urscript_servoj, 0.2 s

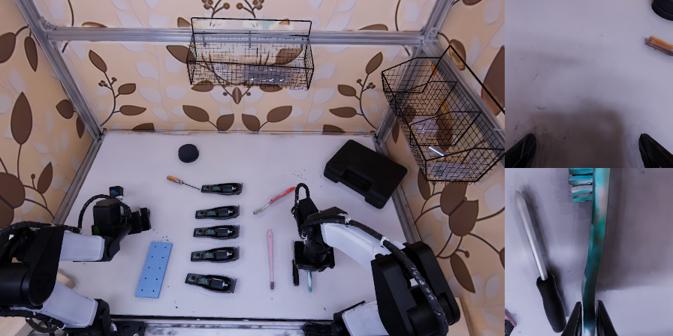R joints 22 80 40 -52 0 26, 179 -229 29, -3 0 -100, -6 -100 0, 10. L joints 1 87 20 27 -4 -9, 341 319 28, 76 7 -64, 16 -98 7, 93. Camera -146 -72 862, 64 1 -77, 1 -100 0
servoj([0.3841, 1.3927, 0.7045, -0.9061, 0.0022, 0.4519]) # right
rq_move(227) # right
servoj([0.0123, 1.5226, 0.3478, 0.4641, -0.0749, -0.1562]) # left
rq_move(0) # left

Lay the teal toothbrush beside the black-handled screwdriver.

servoj([0.3812, 1.3984, 0.6632, -0.8345, 0.0114, 0.4314]) # right
rq_move(242) # right
